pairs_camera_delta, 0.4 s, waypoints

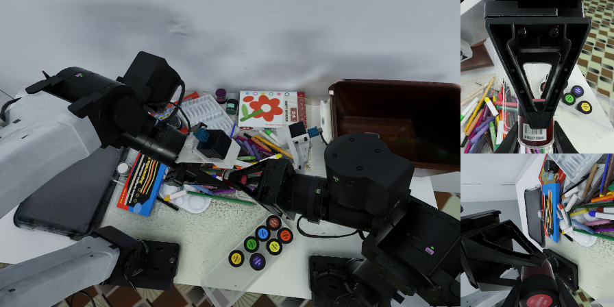R 17 47 375, -83 -11 55, 45 46 76, 34. L -6 40 385, 80 46 38, -34 88 -34, 32. Camera 557, -5 -37 -93

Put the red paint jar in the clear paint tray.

R: position x=+2 y=+2 z=+3 rotation rx=-0.5 ry=+1.0 rz=-0.3 grip=-7 | L: position x=+0 y=+0 z=+0 rotation rx=-0.2 ry=-0.1 rz=+0.0 grip=+18
